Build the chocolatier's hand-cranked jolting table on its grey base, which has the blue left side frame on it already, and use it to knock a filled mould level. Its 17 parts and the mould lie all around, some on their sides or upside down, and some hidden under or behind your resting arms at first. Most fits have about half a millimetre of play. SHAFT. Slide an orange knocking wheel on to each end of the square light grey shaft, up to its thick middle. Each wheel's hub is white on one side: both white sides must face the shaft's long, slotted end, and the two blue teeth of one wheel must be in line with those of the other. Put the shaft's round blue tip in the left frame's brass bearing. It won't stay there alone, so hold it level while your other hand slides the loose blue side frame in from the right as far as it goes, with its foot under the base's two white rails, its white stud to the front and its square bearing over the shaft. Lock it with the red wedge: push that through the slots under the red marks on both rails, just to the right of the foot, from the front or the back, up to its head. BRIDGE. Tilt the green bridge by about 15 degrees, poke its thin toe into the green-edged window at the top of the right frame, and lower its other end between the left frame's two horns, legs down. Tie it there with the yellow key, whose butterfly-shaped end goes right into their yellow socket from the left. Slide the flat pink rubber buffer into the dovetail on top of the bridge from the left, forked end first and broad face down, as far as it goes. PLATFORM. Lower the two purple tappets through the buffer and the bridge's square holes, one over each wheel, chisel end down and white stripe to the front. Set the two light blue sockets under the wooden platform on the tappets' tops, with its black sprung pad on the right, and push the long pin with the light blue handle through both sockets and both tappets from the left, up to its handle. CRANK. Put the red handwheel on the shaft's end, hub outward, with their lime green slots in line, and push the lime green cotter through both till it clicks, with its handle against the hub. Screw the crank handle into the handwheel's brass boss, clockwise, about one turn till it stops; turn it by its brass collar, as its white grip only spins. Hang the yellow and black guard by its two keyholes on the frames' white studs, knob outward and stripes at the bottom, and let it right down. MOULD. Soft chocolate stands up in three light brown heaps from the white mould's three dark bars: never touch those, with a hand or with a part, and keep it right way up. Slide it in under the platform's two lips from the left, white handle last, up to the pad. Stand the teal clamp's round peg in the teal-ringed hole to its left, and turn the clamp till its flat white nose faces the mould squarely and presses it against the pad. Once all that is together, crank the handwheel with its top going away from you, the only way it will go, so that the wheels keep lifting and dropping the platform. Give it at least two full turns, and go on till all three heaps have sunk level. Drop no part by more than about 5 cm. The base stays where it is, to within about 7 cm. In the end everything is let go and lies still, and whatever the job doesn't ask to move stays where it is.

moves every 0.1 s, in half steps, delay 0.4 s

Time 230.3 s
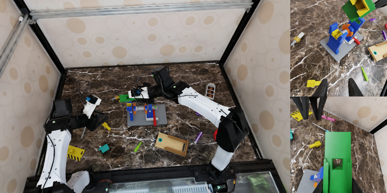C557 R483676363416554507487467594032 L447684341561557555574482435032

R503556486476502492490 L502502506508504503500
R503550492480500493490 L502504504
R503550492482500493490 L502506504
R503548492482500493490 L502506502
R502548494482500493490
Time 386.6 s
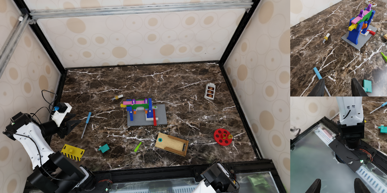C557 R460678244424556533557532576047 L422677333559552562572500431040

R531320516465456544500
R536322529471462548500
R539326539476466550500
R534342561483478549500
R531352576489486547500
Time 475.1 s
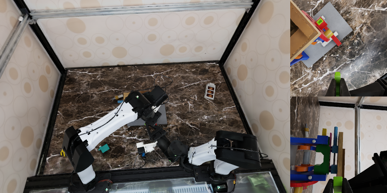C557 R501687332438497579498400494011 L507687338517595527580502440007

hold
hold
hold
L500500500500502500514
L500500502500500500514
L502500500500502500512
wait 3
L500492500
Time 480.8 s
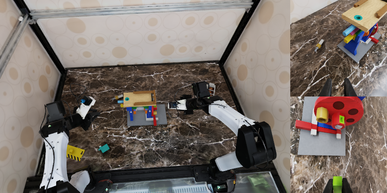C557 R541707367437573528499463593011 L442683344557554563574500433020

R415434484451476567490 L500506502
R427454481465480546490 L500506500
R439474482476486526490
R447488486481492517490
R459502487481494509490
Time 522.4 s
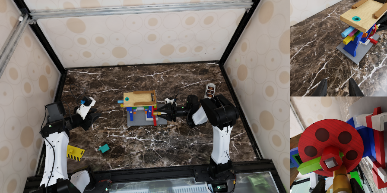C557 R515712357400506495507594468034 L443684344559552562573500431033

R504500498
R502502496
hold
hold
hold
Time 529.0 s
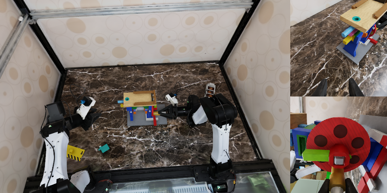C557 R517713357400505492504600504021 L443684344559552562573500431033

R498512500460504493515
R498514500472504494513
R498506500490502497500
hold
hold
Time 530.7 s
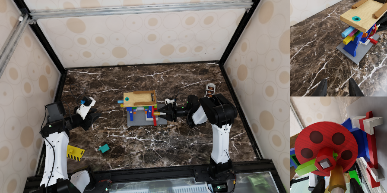C557 R517714357400506493507595469034 L443684344559552562573500431033

R500496500
R500496500
hold
hold
hold
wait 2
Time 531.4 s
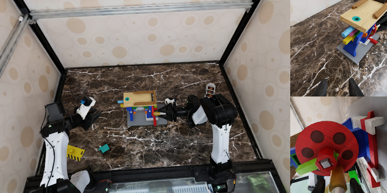C557 R517714357400506493507595470034 L443684344559552562573500431033

R500500500540498503500
R500502498580496506500
R502502498614496508500
R502502498630494509500
R502504498640494508500
R502508498642494508500
R502508498644494508500
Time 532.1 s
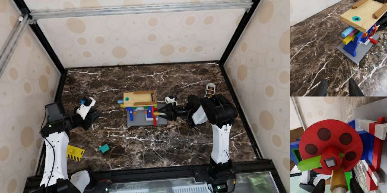C557 R517714357400505494506600497034 L443684344559552562573500431033

R502508498644494508500
R502508498644494508500
R502508500644494508500
R502508500642494508500
R502508500642494508500
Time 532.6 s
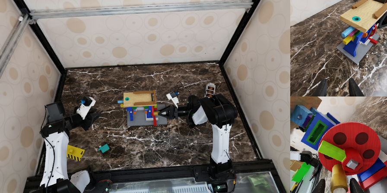C557 R517714357400505494500568574034 L443684344559552562573500431033

R502508500642494508500
R502508500640494508500
R502508500640494508500
R502508500640494508500
R502508500640494508500
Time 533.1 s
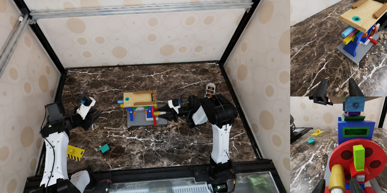C557 R517713358400505495495486599034 L443684344559552562573500431033

R502510500638494508500
R502510500598496505500
R502510498558496502500
R502510498524498500500
R502510498508498499500
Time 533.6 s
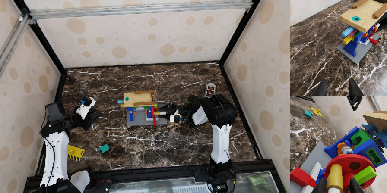C557 R517713358400504495495411545034 L443684344559552562573500431033

R502510498498498498465
R502510498492500497465
R502508500490500499478
R502508500490500499478
R502508500490500499478
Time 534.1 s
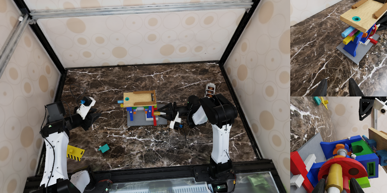C557 R517713358400504495495403525022 L443684344559552562573500431033

R502508498492500499490
R500508498494500500490
R500506498
R500508498
R500508498
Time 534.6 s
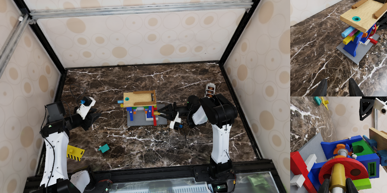C557 R517713358400504495495404526022 L443684344559552562573500431033

R500506498
R500506498
R500504498
R500504498
R500504498
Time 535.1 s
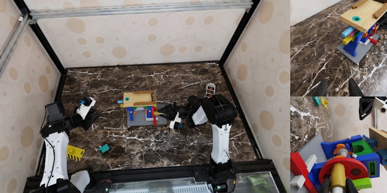C557 R517713358400503495495404527022 L443684344559552562573500431033

R500504498
R500504498
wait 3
R500502498478500498490
R500502498458500497490
R498502500442502496490
R498502500430502495490
R498504500424502493490
R498506500420502492490
R498506500416502492490
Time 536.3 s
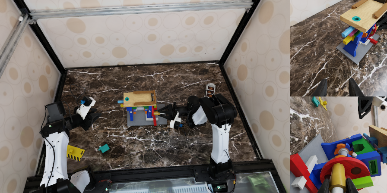C557 R517713358400503495495407537022 L443684344559552562573500431033

R498510500412504492490
R498514500408504492490
R500500500500500500490
R500500500500500500490
hold
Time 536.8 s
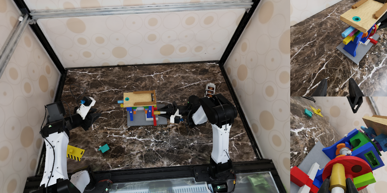C557 R517711358400503495494425566022 L443684344559552562573500431033

hold
hold
R500502500498500500514
R500502500498500500513
R500502500498500500511
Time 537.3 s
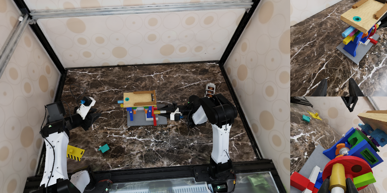C557 R517711358400502495495430571022 L443684344559552562573500431033

R500494502
R498488504506500502500
R500488504506500502500
R500488504508500503500
R500488504508500501500
R498490504508500501500
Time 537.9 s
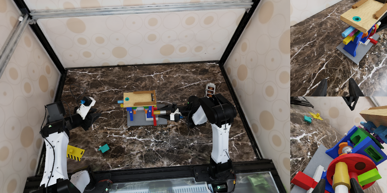C557 R517713358400503494494433574034 L443684344559552562573500431033

R498492504506500500500
R500490504506502500500
R500490504
R500492504
R500496504
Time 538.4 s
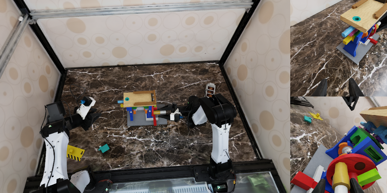C557 R517713358400503494494433574034 L443684344559552562573500431033

R500500502
hold
hold
hold
hold
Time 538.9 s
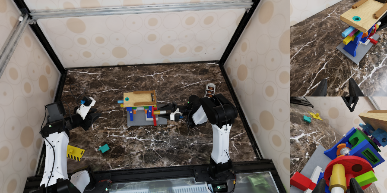C557 R517711358400503494494431572034 L443684344559552562573500431033

hold
hold
R508500501 L484520499488492505500
R518500501 L468540500475484510500
R532500500 L439576490452472521500
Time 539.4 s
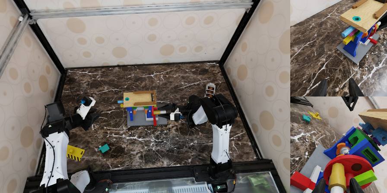C557 R517711358400503495494431572034 L443684344559552562573500431033

R546502499 L415600482436462530500
R554504496 L400606461425458539500
R553504490496498500500 L394608442419458542500
R546498477492502499500 L391596420415462546508
R542492467488508499500 L390588404410464548508
R536484466484516497500 L394570386408470552507
R532480474480522497500 L395556374406476552500
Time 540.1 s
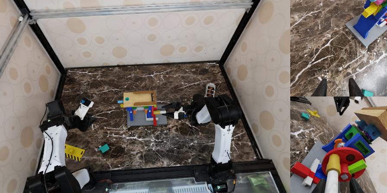C557 R525710360400503499497430572034 L429702340536582545586490450035

R520476503470530496500 L397536366406482552500
R510476527460534493500 L399522361406488550500
R501480544454532493500 L428522389431494537500
R495482550450530493500 L452524418454496525500
R492486552450528493500 L474518448473498516500
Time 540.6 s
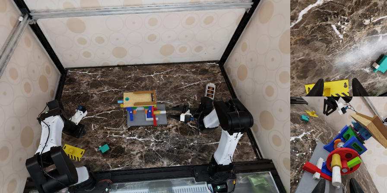C557 R531705355400504508503434575034 L412714325509599505595494468043

R489486547448526492500 L487514461479498509500
R489472543444530492500 L490508473486500505500
R489460541439536490500 L491506479488498505500
R494448528433542487500 L493506479488498503500
R501446514429546485500 L495506480488498503500
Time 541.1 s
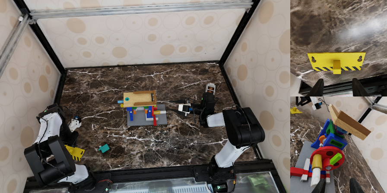C557 R530698364404512525516450585034 L404718314495598481596500472043

R523456486425550483500 L497504480490500501500
R543468461423552481500 L499502484492500501500
R577510429427554481500 L501500490
R603542407433552481500 L503498492
R594568412445542484500 L504498494
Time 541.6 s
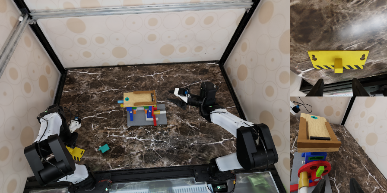C557 R529681369412526541534473590034 L403718312493597478596501472043

R577580431453532489500 L504498496
R543568461464518493500
R521550483474510496500
R508526495486506499500
R502516500492504501500
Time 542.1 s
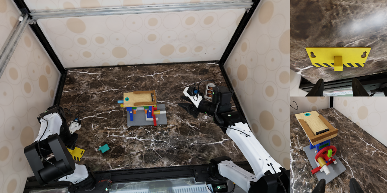C557 R544679353429546553557493582034 L403718311492597475596501472043

R502512502494502502500
R500510502
R500508504
R500506504
R500504502
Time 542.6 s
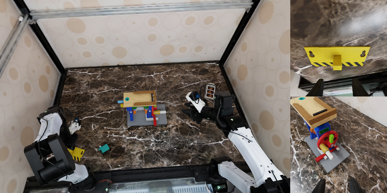C557 R547684351432553551560499580034 L403718311493596475596500472043

hold
hold
hold
hold
R498496500
